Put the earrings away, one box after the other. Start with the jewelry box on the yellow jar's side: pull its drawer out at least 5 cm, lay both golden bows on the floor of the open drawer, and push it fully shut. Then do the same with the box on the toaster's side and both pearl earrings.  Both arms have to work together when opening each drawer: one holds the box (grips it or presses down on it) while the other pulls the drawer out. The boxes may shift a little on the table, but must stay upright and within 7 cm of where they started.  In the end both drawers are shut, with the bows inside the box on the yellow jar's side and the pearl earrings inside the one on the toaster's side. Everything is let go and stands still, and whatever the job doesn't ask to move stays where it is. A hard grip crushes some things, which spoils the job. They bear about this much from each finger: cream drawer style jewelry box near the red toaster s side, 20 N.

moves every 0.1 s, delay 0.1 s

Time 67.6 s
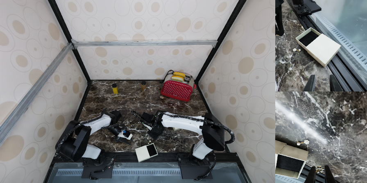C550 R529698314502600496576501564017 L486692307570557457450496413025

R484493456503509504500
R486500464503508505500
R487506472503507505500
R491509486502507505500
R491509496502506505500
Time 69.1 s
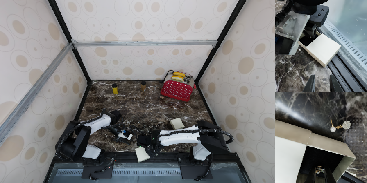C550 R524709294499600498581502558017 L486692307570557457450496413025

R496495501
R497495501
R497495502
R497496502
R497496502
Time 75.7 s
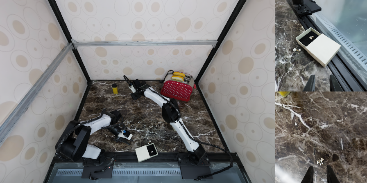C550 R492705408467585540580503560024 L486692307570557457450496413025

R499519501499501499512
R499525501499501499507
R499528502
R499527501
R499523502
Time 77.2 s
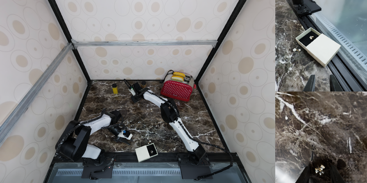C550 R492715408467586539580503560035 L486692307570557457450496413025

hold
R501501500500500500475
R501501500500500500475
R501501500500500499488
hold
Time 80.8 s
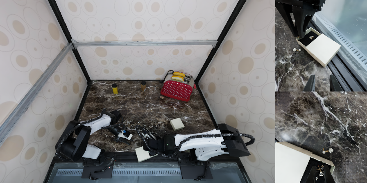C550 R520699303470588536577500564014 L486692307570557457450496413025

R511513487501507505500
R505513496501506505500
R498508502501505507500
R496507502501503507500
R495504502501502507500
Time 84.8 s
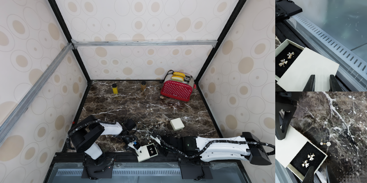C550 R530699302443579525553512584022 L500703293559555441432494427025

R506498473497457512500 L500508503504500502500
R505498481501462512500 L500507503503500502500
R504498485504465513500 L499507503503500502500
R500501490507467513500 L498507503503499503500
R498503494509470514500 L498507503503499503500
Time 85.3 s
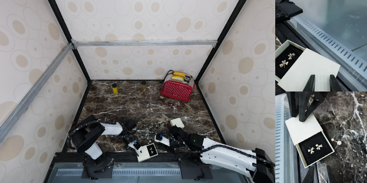C550 R535700301430571500516516597022 L500703293560555441432495427025

R494506498510472513500 L498506503503499503500
R492508500511474512500 L498506503503500503500
R491509499510476511500 L498506503503500503500
R492509498509478510500 L498506503503500503500
R497512497507480506500 L498506503503500503500
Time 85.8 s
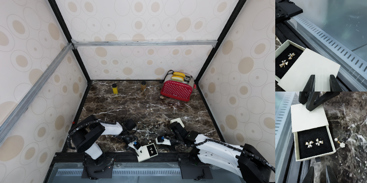C550 R536707303427567487490508599022 L500703293560555441432495427025

R502516496505483502500 L498506503503500503500
R502511495503487502500 L498506503503500503500
R499502496502491503500 L498506503503500503500
R496496496501494504500 L498506503503500503500
R496496495499496504500 L498506503503500503500
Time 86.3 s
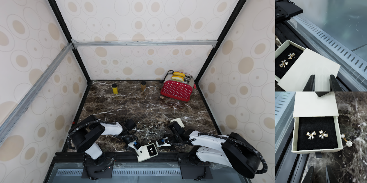C550 R537713303430569481476502597022 L500703293560555441432495427025

R496496495497497503500 L498507503503500503500
R497496495497497503500 L498506503503500503500
R498497495497498502500 L498506503503500503500
R498497497 L498506503503500503500
R499498499 L498506503503500503500
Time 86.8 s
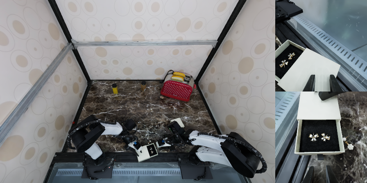C550 R536712302429567478473502596022 L500703293560555441432495427025

L498506503503500503500
L498506503503500503500
L498506503503500503500
L498506503503500503500
L498506503503500503500
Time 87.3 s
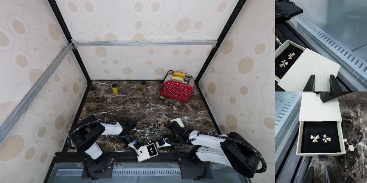C550 R536712302428566477472503596022 L500703293560555441432495427025

L498506503503500503500
L498506503503500503500
R497501499500500500511 L498506503503500503500
R493502499500500500511 L498506503503500503500
R491503499500500500506 L498506503503500503500
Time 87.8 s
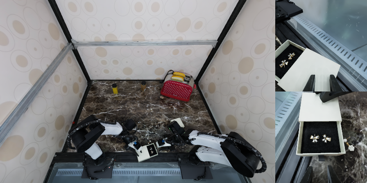C550 R536712302428566477472503596029 L500703293560555441432495427025

R490502500 L498506503503500503500
R490502501 L498506503503500503500
R490501502502502501500 L498506503503500503500
R490502502 L498506503503500503500
R490502502 L498506503503500503500
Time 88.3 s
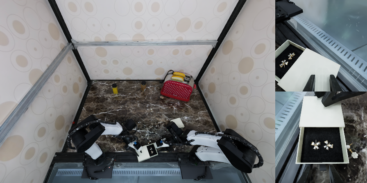C550 R533712301428565475471504595032 L500703293560555441432495427025

R490503500 L498506503503500503500
R490502500 L498506503503500503500
R489502500 L498506503503500503500
R489501501502503499500 L498506503503500503500
R488501501502503499500 L498506503503500503500
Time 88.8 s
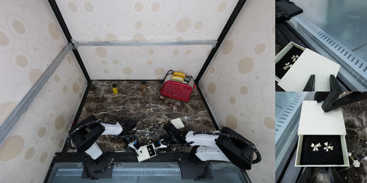C550 R529713300428565475470504595032 L500703293560555441432495427025

R487500502502503500500 L498506503503500503500
R485499503502503500500 L498506503503500503500
R484498503502503501500 L498506503503500503500
R483497502503503501500 L498506503503500503500
R483497502503503501500 L498506503503500503500
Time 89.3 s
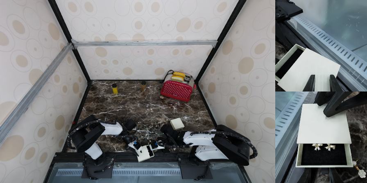C550 R525714298430566474470506595032 L500703293560555441432495427025

R482497502503503501500 L498506503503500503500
R481497503503503501500 L498506503503500503500
R481497503503504502500 L498506503503500503500
R482497503503504502500 L498506503503500503500
R486497504503504502500 L498506503503500503500
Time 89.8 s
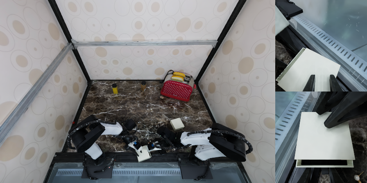C550 R521714296431567474470506595032 L500703293560555441432495427025

R489497505503503502500 L498506503503500503500
R492496506503503503500 L498506503503500503500
R493497505502502503500 L498506503503500503500
R494497504502502502500 L498506503503500503500
R495498504502502502500 L498506503503500503500
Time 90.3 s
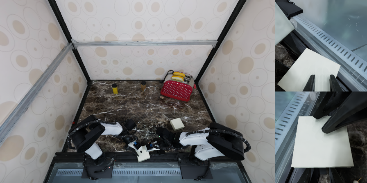C550 R519713296430567475471505596032 L500703293560555441432495427025

R496498504502502502500 L498506503503500503500
R497498503 L498506503503500503500
R497498501 L498506503503500503500
R497498501 L498506503503500503500
R498498500 L498506503503500503500
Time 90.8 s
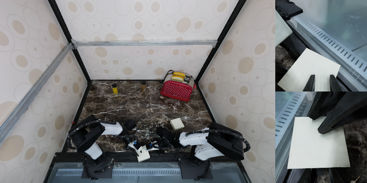C550 R518713297430567477473504596032 L500703293560555441432495427025

R498498500 L498506503503500503500
R498498500 L498506503503500503500
R498498500 L498506503503500503500
R498498500 L498506503503500503500
R498498500 L498506503503500503500
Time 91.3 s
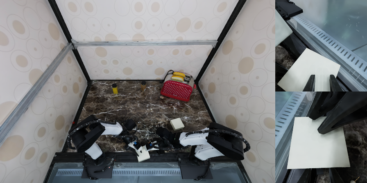C550 R518714297429567478473504596032 L500703293560555441432495427025

R498498500 L498506503503499503500
R498498500 L498506503503499503500
R501497501500500501505 L498506503503500503500
R505497502500500501505 L498506503503500503500
R509496503 L498506503503500503500
R513494503 L498506503503500503500
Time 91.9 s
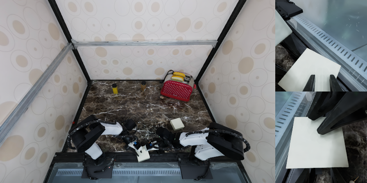C550 R518713298429567478474503596036 L500703293560554441432495427025

R514493502498502498500 L500502503502500501500
R516497498495503494500 L502499502501500499500
R519499495491506490500 L505495502501500497500
R519500495489509488500 L507491503501500495500
R519496497487513486500 L511486507503500493500
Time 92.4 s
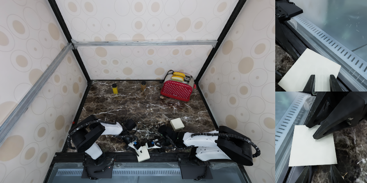C550 R518707299424563481477501597036 L500703293560554441432495427025

R519494499487516485500 L514481511505500491500
R525492503483522482500 L518476514507500489500
R531492505480526479500 L521471516508501487500
R547495516473536475500 L523467516507500486500
R561499526468545472500 L524466515505499487500
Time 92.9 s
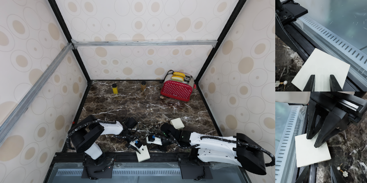C550 R520697301424564489498515599036 L504702297562557446433503426025

R573507532463551471500 L530467518502493490500
R577512527459552472500 L537468522499488492500
R578516521456553475500 L546469529497483493500
R576515516455552478500 L552468535497480494500
R572513513455552482500 L557470539496477495500
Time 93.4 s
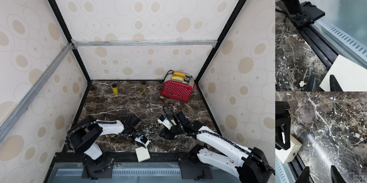C550 R542693320438578510564542565036 L514697304570557457443508418025

R568510511455551485500 L558474540495475496500
R565508511456551488500 L557477541495474496500
R564506511457552490500 L557477541495474496500
R562504510458553492500 L557476542496474495500
R560502509458553494500 L557475542497475495500
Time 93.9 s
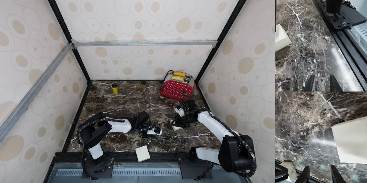C550 R566695336455589511587546485036 L533696318577560479472503404025

R557506508457554495500 L556477542497475495500
R554510506457555496500 L555478542497475495500
R544517498458552498500 L554483540496475496500
R536522493460548499500 L552488539496474496500
R524520486466538500500 L547492535497477496500
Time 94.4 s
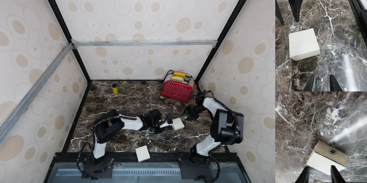C550 R587699352463593506553526419036 L553696333578563504505500400025

R516516482471530501500 L541495531497479496500
R508507478478519501500 L531493524498484496500
R505501478483511501500 L525490518498488495500
R502498477486505501500 L516487510498494495500
R502497476487503501500 L513484504499498495500
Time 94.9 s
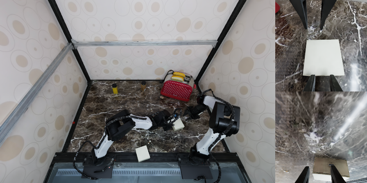C550 R592705355463593501526511404036 L564701342573564522530499404025

R502497475487501501500 L510484500499501495500
R502497475487501501500 L511483499500502495500
R500497476488500502500 L511483498500503494500
R497498477489500502500 L512483497500503494500
R496497480491499503500 L510485497500503495500
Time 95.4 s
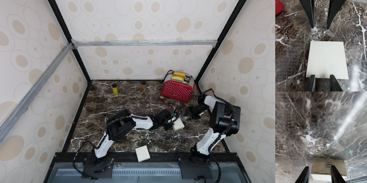C550 R593705353464593498523507403036 L565700344572564524533499406025

R496497484492499502500 L508488497500503495500
R496498488494499502500 L505491497500503497500
R497499492497499501500 L503494498
R498499496 L502495500
L501496501
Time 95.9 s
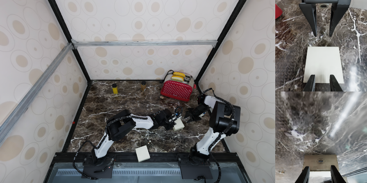C550 R593704349462592491523500403036 L567698343575562522530497405025

L501496501
L500497501
L500498501
L500498501
L500498501
L500498501
L500498501
L500498501
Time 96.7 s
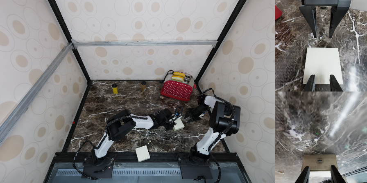C550 R592705349461592490524500403036 L567698343576562522530497405025

L500498501
R501499502
R501499502
R496508501 L502502501
R491517499 L505506502500499499500
R488519498 L507510502
R486516500 L508517503
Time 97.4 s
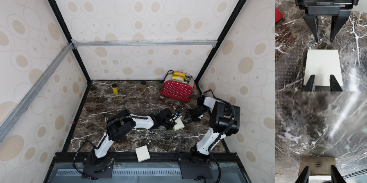C550 R591707347462592490524500403036 L568696343577560522530497405025

R487510503 L507524502499499501500
R487507502 L505528500
R490504502 L503523500
R493501503 L501517500
R496500504 L501512500
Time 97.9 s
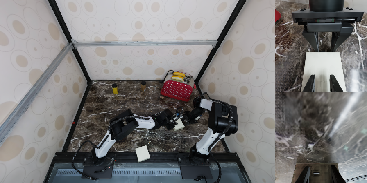C550 R587711346463592490526500403036 L571700344577559522530497405025

R496500503 L500512500
R496500502 L500513499
R496500502 L499513499
R497500501 L499513499
R497500501 L499510499
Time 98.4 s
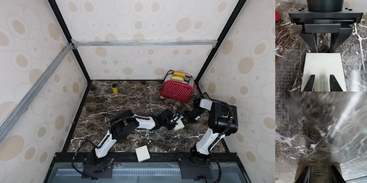C550 R587711347463592491524501403036 L571701344577559523530498405025

L499505500
hold
hold
hold
hold
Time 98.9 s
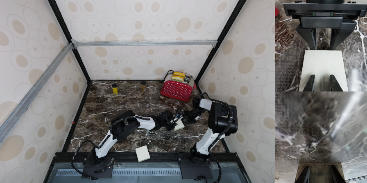C550 R586711347462592491523501403036 L571703344576560523531497405025

R501500500499500501472 L497505499500500501500
R501500500499500501472 L495511498499500503500
R501500500499500500487 L495510498499500503500
L495510497499500503500
L495510497499500503500
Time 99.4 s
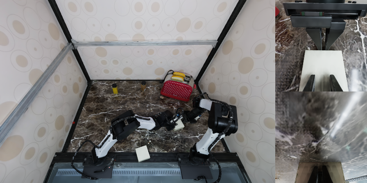C550 R586711347462592492523501403009 L571703344576560523531497405025

L495510497499500503500
L495510497499501503500
L495510498499501503500
L495510498499501503500
L495509498499500503500
L496508498
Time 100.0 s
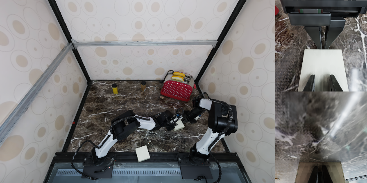C550 R586711347462592491523500403009 L571703344576561523531497405025

L496506498
L496506498
L496506498
L496506499
L497506499
L497506499
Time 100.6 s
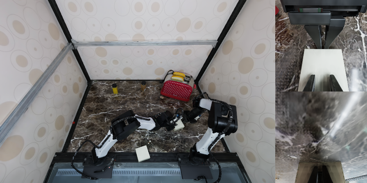C550 R586711347462592491523500403009 L571704344576561523531497405025

L497506499
L497506499
L497505498
L497505498
L497505499
L497505498
L497505498
L498504499
L498503499
L498504499
L498503499
L498503499
L498503499
L498503499
L498503499
L498503499
L498503499
R510500502 L498503499
R519500505 L498503499
R528500508 L498503499
R532500510 L499503499
R531500509502497500500 L499503499
R529500509502497500500 L499503499
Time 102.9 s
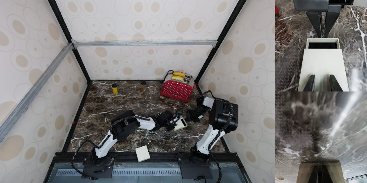C550 R594711350461592490521499402009 L570704344576561523531497405025

R519500505502497500500 L499503499
R509500502502497500500 L499503499
R502500500501497500500 L499503499
L499503499
L499503499
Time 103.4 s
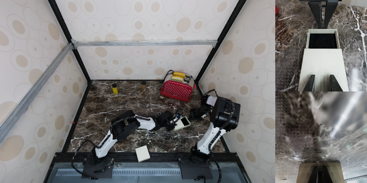C550 R600711351461592491522500402009 L570704344576561523531497405025

L499502499
L499502499
L499503499
L499503499
L499502500
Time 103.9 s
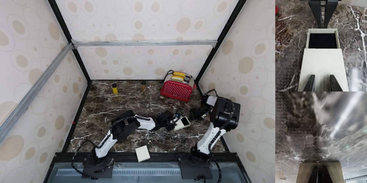C550 R600711351461592491524500403009 L570704344576561523531497405025

L499502499
L499503499
L499503500
R506499503501501499519 L502496501500501498500
R511497506503503499519 L505490502501501496500
R513489514507504497511 L508478504502500494500
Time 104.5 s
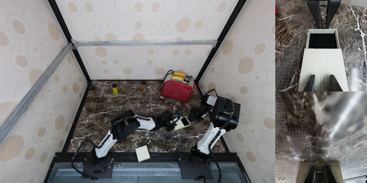C550 R601711351461592491524500403023 L570704344576561523531497405025

R513482519510503496500 L512465506504500491500
R507468520511502496500 L507453508505499489500
R504455519511501496500 L502441511506497486500
R479455520511489495500 L475443513506491487500
R454463520511477494500 L453443516506486486500
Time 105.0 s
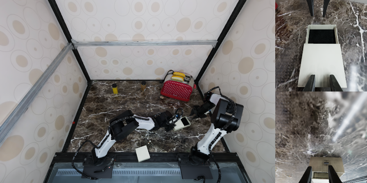C550 R605703357466594498524507403028 L566704342573565522531497405025

R431477520509466494500 L438441521507481485500
R424485520509462494500 L441429531510478480500
R427488523511462493500 L446420536513477477500
R428493525512461493500 L449420536514477476500
R427498526511461492500 L448424536514477477500
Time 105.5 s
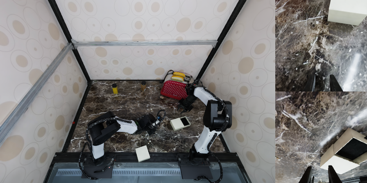C550 R578695364476597494567512427028 L529707340557576532550498414025

R426501526510460492500 L446429535514477478500
R427503526510460492500 L444434534514477480500
R427503526510460492500 L443439533514478482500
R432512524510460492500 L459443532514482483500
R436519522510461492500 L473445530515486484500
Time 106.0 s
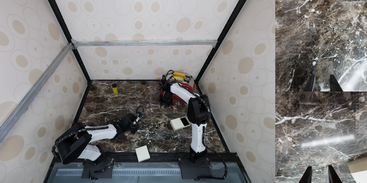C550 R546696374489599495597509478028 L496701343546575547573499431025

R452522516508468494500 L496448528515492484500
R464520514506475495500 L509449527516496484500
R481511511505486498500 L519448528517498483500
R489503510505493500500 L521447529518498483500
R495498507504498501500 L522446529518498483500
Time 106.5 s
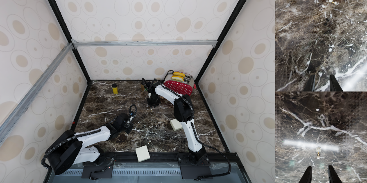C550 R531705378499600498599501515028 L487701343540577549578499437025

R494498506504500502500 L522446529518498482500
R493498506503500502500 L522446529518499483500
R493498506503501503500 L521450528517499484500
R493498505503501503500 L519457524515499486500
R494499504502501502500 L515469517512500489500
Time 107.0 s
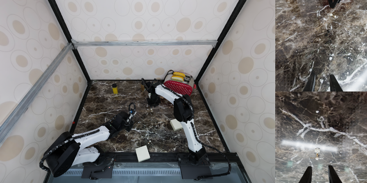C550 R531704379500600499599501517028 L489695347545571555579498438025

R495499502 L511478512509500492500
R497499501 L508483509507500493500
R497499501 L506487507505500495500
L505490505504500496500
L503494503
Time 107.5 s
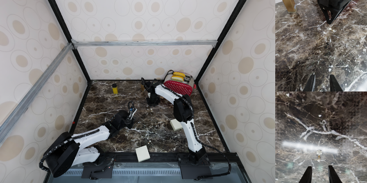C550 R530704380498600501599501517028 L491689350549563560579497438025

L502497501
R500502498
R501502498 L500502499
R501502498 L499502499
R501502499 L499502499
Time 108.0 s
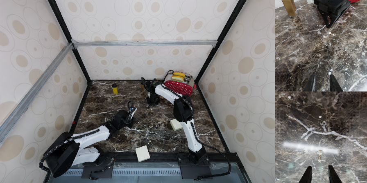C550 R530704381498600501599502516028 L492688350550561562579497438025

R501502499 L499502499
R501502499 L499502499
L499502499
L499502499
L499502499
R501511499 L499502499
R500521498 L499502499
R500528498 L499502499
R499529499 L499502499
R498523502 L499502499
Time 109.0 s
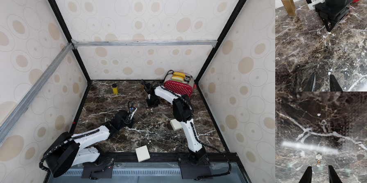C550 R530709379499600499599501516028 L492688350551561561579497438025

R497517504 L499502499
R497509504 L499502499
R498506502 L499502499
R499504500
R500503499
